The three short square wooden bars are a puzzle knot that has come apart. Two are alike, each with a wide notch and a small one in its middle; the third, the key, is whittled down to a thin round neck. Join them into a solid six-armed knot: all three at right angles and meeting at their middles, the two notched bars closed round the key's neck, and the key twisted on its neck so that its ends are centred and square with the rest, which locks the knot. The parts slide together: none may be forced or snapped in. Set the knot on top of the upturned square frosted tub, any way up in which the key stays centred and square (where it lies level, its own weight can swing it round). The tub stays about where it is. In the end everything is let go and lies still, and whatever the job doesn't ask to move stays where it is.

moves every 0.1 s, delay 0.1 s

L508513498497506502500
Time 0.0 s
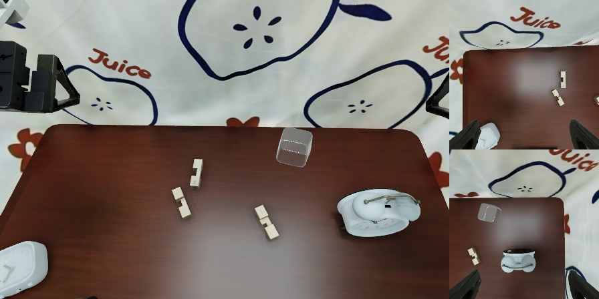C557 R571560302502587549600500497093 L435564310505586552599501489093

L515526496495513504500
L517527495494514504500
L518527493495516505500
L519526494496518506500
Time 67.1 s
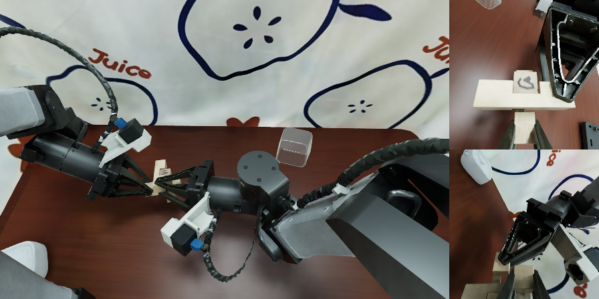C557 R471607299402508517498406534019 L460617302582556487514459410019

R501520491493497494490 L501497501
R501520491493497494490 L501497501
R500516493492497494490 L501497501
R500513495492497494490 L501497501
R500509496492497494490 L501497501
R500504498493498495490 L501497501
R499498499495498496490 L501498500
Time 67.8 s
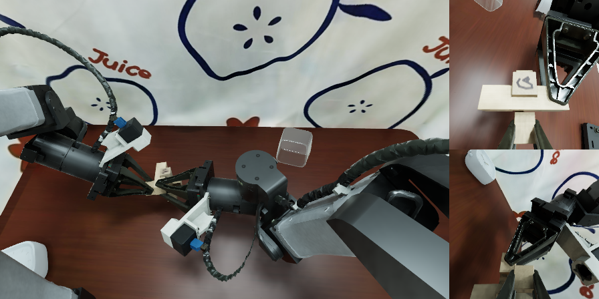C557 R471610299402512516495408538019 L460617302583555488514459410019

R499487503 L500499498
R498485504
R498482506
R498479507
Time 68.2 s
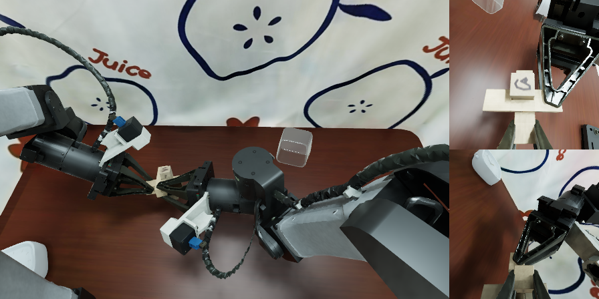C557 R471610299403516515491410542019 L461617302583554488514459410019

R498476508
R498477508503499502490
R498477508504500503490
R498478508505500503490 L499501498
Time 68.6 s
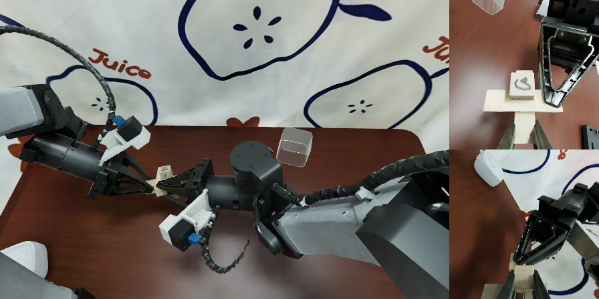C557 R471610299403519514489411545019 L461616303583554489514460410019

R498478508505500504490 L499502498
R498478508505500504490 L499501498
R498478508505500504490 L500501498
R497478507506500504490 L500501498
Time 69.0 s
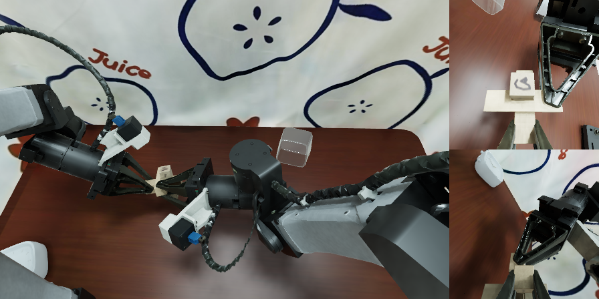C557 R471610299403520513488412546019 L461616303583554489514460410019

R497479506506500504490 L499502498
R497481505506500504490 L499503498
R498484504506500504490 L499503498
R499490503505500503490 L499504499
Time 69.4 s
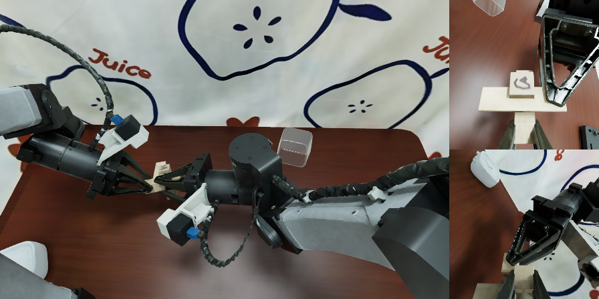C557 R470606300402518513490411544019 L460615302584554489515459410019

R501497501 L499505500
R501502499 L499505500
R501504498 L498505500
R501504498 L499505500
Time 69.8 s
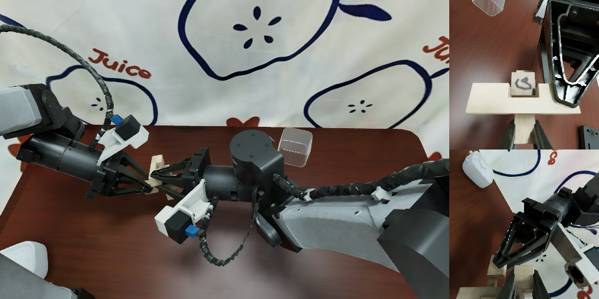C557 R470603301402515514492409540019 L461615302584553489515458410019

R501505499 L499505500
R501505498 L499504500
R501505498 L499503500
R501505499 L499502500
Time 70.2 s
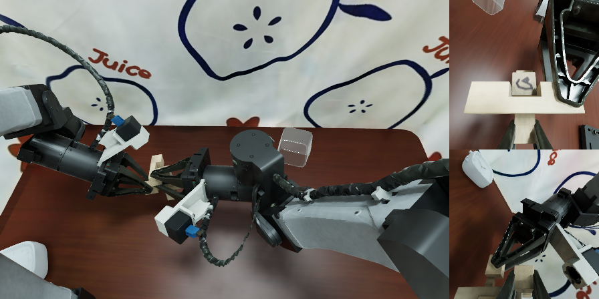C557 R470603301402514514492409540019 L460616302583554489515459410019

R501504499
R501504499
R501503499
R500503500
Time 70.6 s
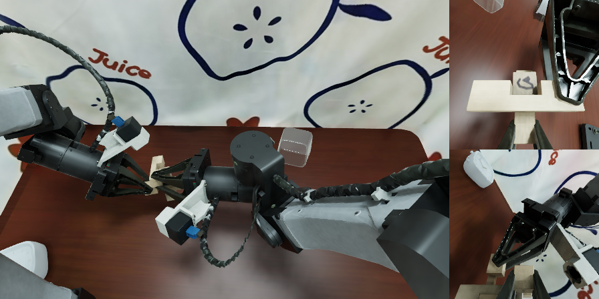C557 R470604301402515514492409541019 L460616302583555489515459410019

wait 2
R501503501499500498490
R502506501498499497490
R503507501497498495490
R503507501497497495490
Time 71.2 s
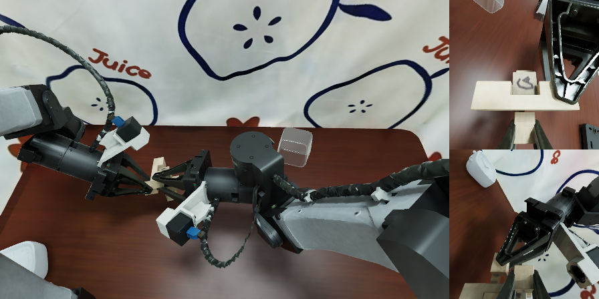C557 R470605301402517513490410542019 L460616302583555489515459410019

R502505500498497496490
R501503500499498497490
R501504499
R501503499
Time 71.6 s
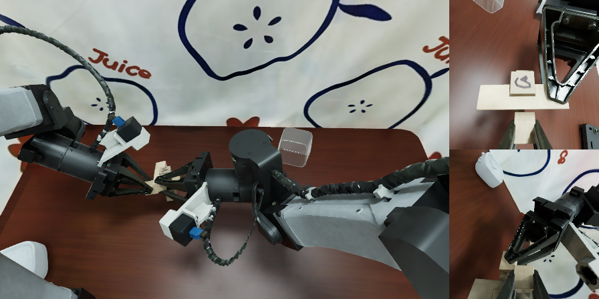C557 R471607300403520510486410542019 L460616302583555489514459410019

R501502500
R501503500
R501502500
R501502500
R501502500
R501502500
R501502500
R501502500
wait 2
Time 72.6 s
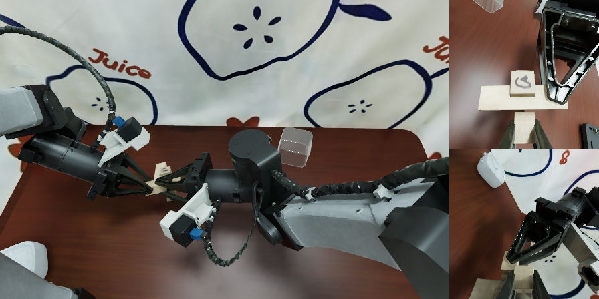C557 R471608300403521510485411542019 L460616302583555488514459410019

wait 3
R499500501
R497500501
R496500500
R495500500
R494500500
R495500500
R495501500
R495502499500501501490
R495502499
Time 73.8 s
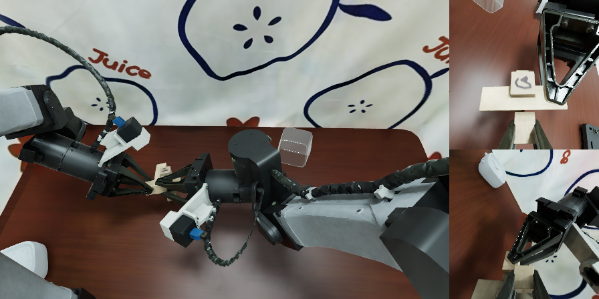C557 R471608300403521510485411543019 L460616302583555488514459410019

R495503498500502502490
R496503498
R496503497
R497503496
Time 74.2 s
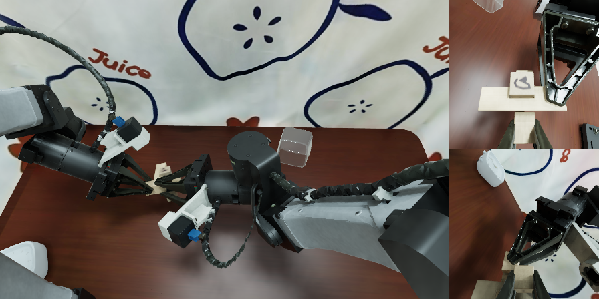C557 R471608300403521511485411543019 L460616302583555488514459410019

R497503495500501503490
R498503494500500503490
R498502494500500503490
R497503495
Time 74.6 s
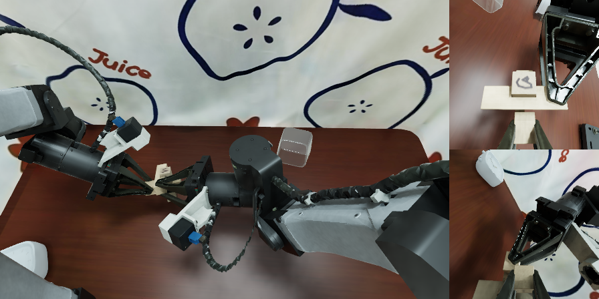C557 R471608299403520512487410543019 L460616302583555488514459410019

R497504495
R497506495 L500501502
R497507495501500502490 L500501502
R497508495 L499501502
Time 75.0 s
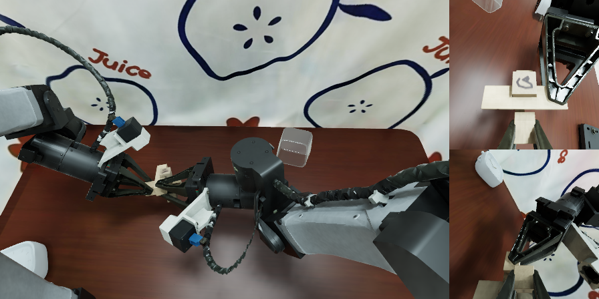C557 R471608299403519513488410542019 L461616302583554488514458410019

R497508495 L499501502
R498508496 L499501502
R498508497
R499509497
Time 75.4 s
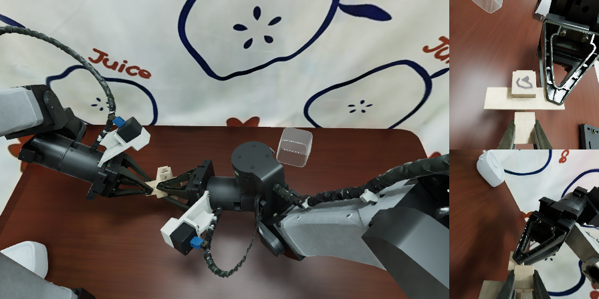C557 R471609298403519513488410541019 L461616302583554488514458410019

R499509497499500502490
R499509496
R499510496
R499510496
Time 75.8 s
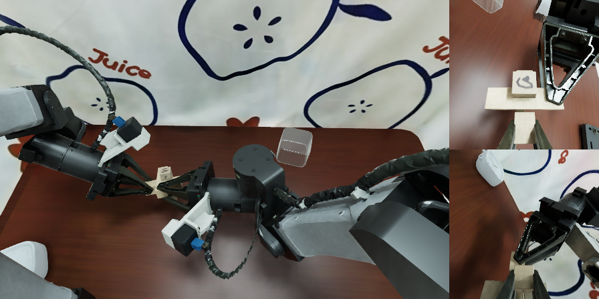C557 R471610298402517514490409540019 L460616302583555488514459410019

R499510496
R499510495
R499510495
R499510495
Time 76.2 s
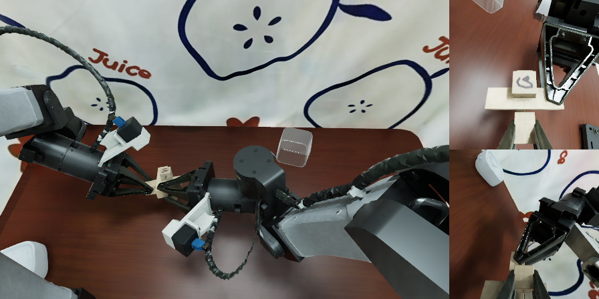C557 R471610298402516514491409539019 L460616302583555488514459410019

R499509496
R500509496497500499490
R500508496497500499490
R501507497
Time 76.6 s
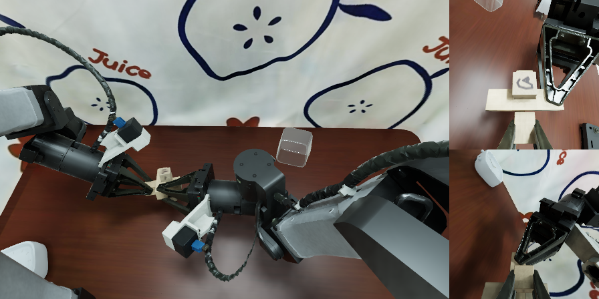C557 R471611298402515514492409540019 L460617302583555488514459410019

R501504499
hold
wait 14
R500500500500500500519
R500500500500500500519
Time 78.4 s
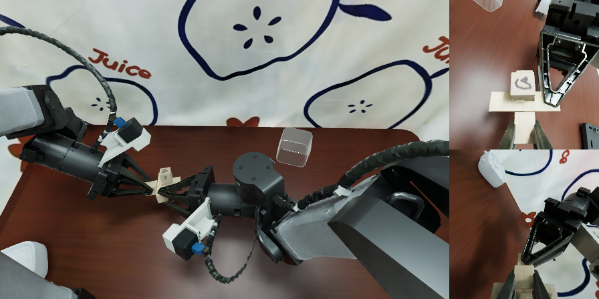C557 R471613297402516513491410542019 L460617302583555488514459410019

R500500500500500500516
R499494501503500502500 L500501498
R499494501503500502500 L500501498
R499494501503500502500 L500501498
R505493500502500502500 L500501498
R511491499502500502500 L500501498
R516491497 L500501498
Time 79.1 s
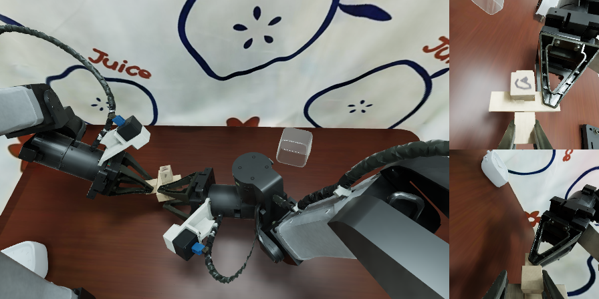C557 R471614297403518513489411544037 L461616303583554488514459410019

R519490496 L500502498
R522489497503500500500 L500501498
R525488498504501499500 L500501498
R532487503506504497500 L500501498
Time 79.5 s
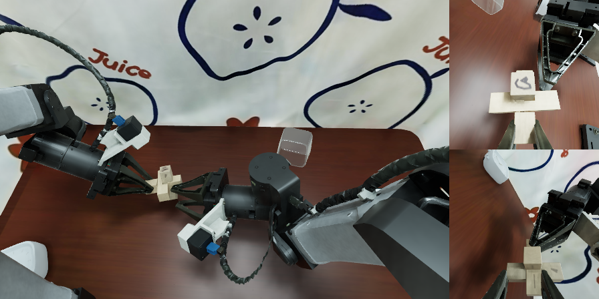C557 R479614297403519516490412546037 L461616303583554488514459410019

R537489507507507494500 L500501498
R540492510506509492500
R540495512506511490500 L508501509500496501490
R540499515505512488500 L517501519500493501490
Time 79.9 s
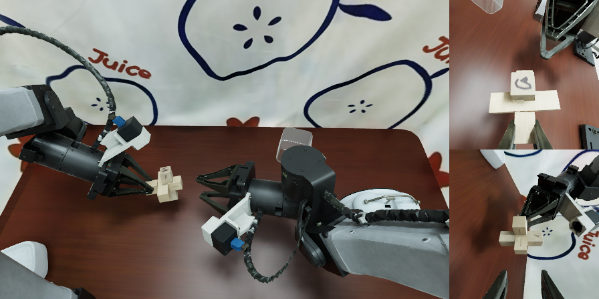C557 R489610299406522525490410543037 L461616302583554488514459410019

R536503515504512488500 L521501525501491501490
R526504519504514487500 L527500533502489500490
R516504523504515486500 L528500539502486499490
R509501522505513488500 L523500535503487499490
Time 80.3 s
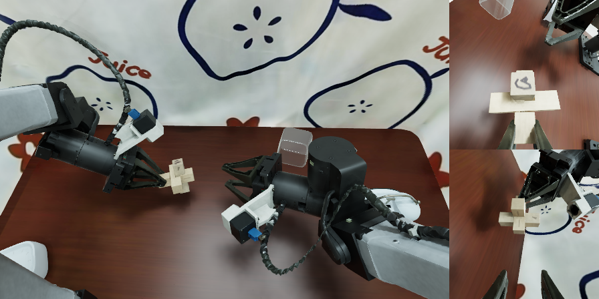C557 R501608304412529538488410541037 L466616306583556492520458412019

R503494527507513488500 L522499536503487499490
R500491528508513489500 L521499535503487499490
R499489528508512490500 L521498535504489498490
R500490525507511492500 L518497531504490498490
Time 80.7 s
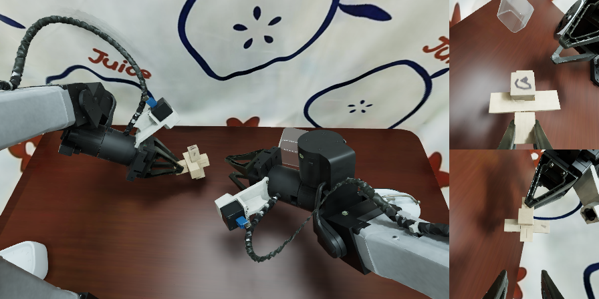C557 R503610310423540550482411543037 L474617314583556501531457415019

R498495522506508494500 L514496528505492498490
R495498519505505495500 L511496524505493498490
R493498517505503497500 L510495521506495498490
R494494514505502498500 L508495518506496499490
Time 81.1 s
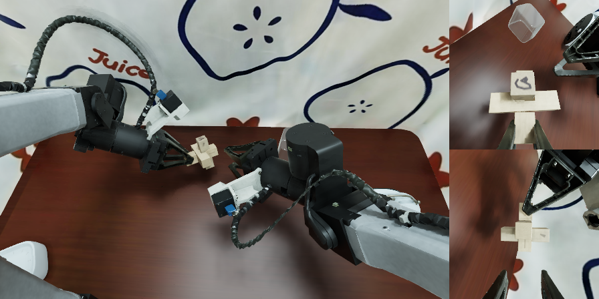C557 R503611315430544556480412543037 L478618319582556507537456418019

R492491513506501499500 L506495515506498499490
R490490513506500500500 L504495513506499499490
R489491513506500500500 L503496511506500499490
R489491513506500501500 L503496510506500499490
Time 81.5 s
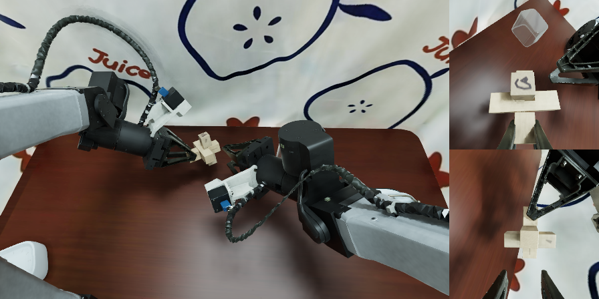C557 R502612317432545557479413544037 L479618320582556509539455419019

R490488511507500501500 L503496510506500499490
R491486510507500502500 L503496510506500499490
R493485509507500502500 L503496508506501499490
R493485509506500502500 L502497506504501500490
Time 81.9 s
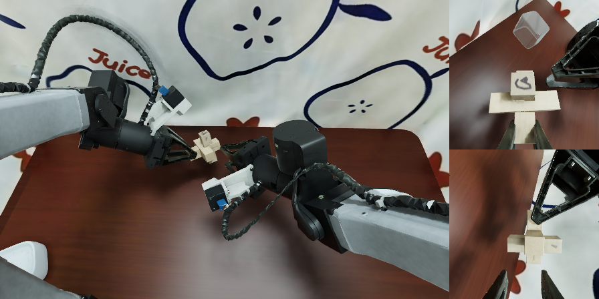C557 R501613318432546557478413544037 L479617322583556510539457419019

R494486508506499502500 L501497504
R494486508506499502500 L500498502
R495488506505499501500 L500498502
R496492503504499501500 L500498502
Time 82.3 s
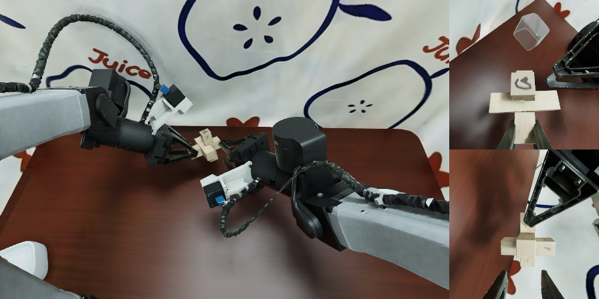C557 R500612319432544559479412542037 L480617322583555511539458418019

R498497501 L500498502
hold
hold
R501502499
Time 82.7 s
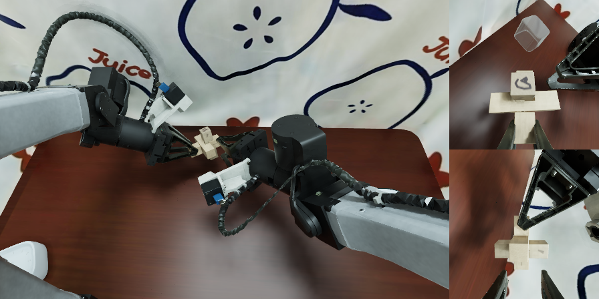C557 R499610320431541560480410538037 L480616323583555511539459417019

R501502499
R501502499
R501502499
R501502499
R501502499
R501502499
R501502499
R501502499
R501502499
R501502499
R501502499
R501502499
R500502499
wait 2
R498503502
R496504504
R494505506
R492501508501500502500
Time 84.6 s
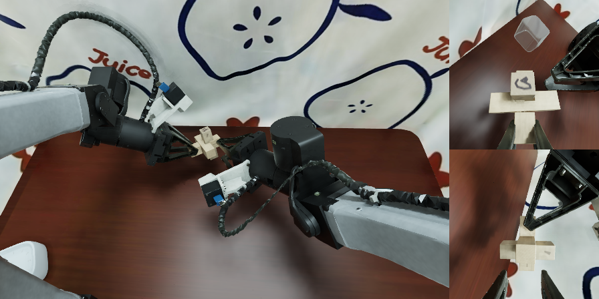C557 R499612320431543559478411540037 L480616323583555511538459417019

R492494508503500503500
R490490509504500503500
R489488511505500504500
R490488510504500504500
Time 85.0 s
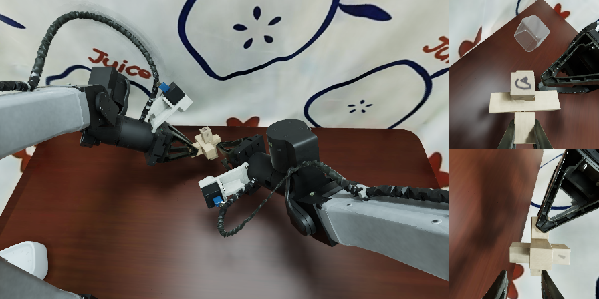C557 R498615320432545558478412541037 L480616323583555511538459417019

R490490511504501504500
R489489511504501504500
R490488511504501504500
R491487509504501504500
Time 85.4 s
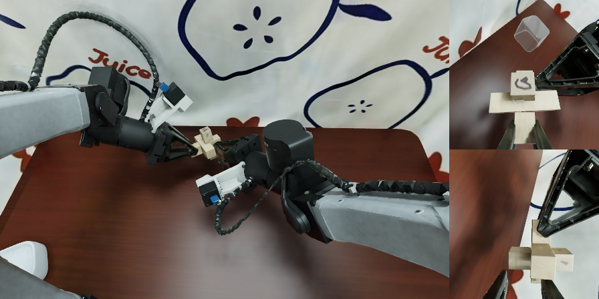C557 R497616322431544558478411541037 L480616323583555511539460417019

R493487508503501504500
R493487508503501503500
R493487508503501503500
R493487508503501503500
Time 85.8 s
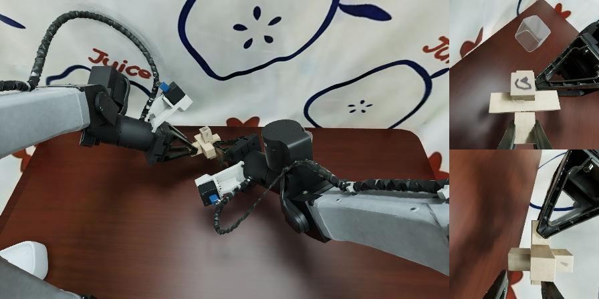C557 R496616322431543558479411540037 L479616323582555512539460417019

R495489507503501503500 L500500498
R497492506502501502500 L501500497
R499495504 L501500497
hold
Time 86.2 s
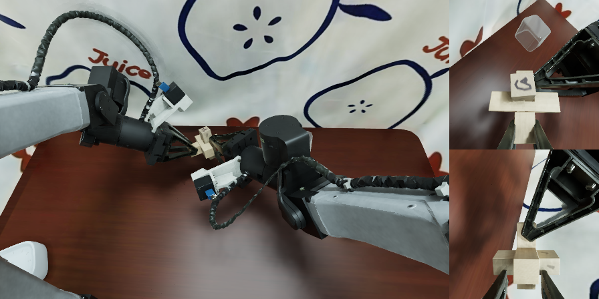C557 R495613324430540560481410538037 L479616323582556511539460417019

R501502498
R501503497
R501503497
R501503497
R501503497
R501503497
R501503497
R501503497
R501503498
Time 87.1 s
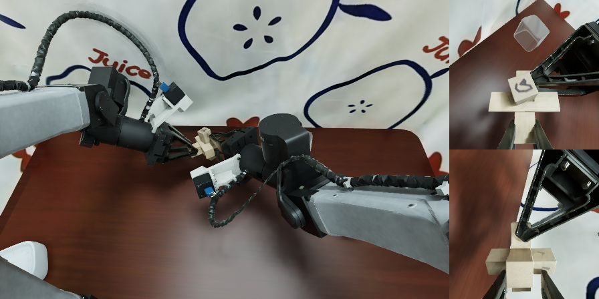C557 R495613324431539560482409538037 L480616323583555511539459417019

R501502498
hold
hold
hold
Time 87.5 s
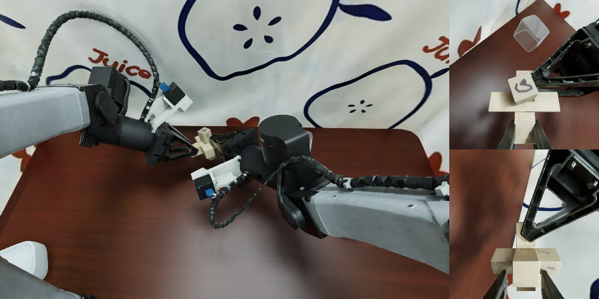C557 R495614324431540560481410539037 L480616323583555511538459417019

R499498500
R500498500
hold
R499498501
R498498502499501500500
R498499503
R498499505
R498498507
R498497509
